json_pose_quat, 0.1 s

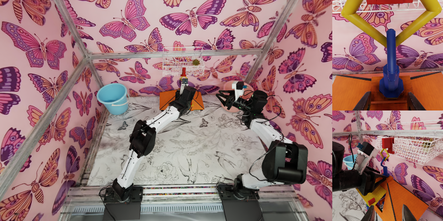R 427 -229 336, 66 76 0, 75 -66 -2, 30. L 546 -42 250, 95 -2 -30, -3 -100 -3, 41. Camera -118 65 872, 63 0 -78, -2 -100 -2
{"right": {"position": [0.427, -0.229, 0.336], "rotation": [0.299, -0.645, -0.288, -0.642], "gripper": 0.030}, "left": {"position": [0.546, -0.042, 0.250], "rotation": [0.005, -0.805, 0.021, -0.592], "gripper": 0.041}}

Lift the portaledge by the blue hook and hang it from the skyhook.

{"left": {"position": [0.512, -0.043, 0.273], "rotation": [-0.006, -0.794, 0.008, -0.608], "gripper": 0.042}}
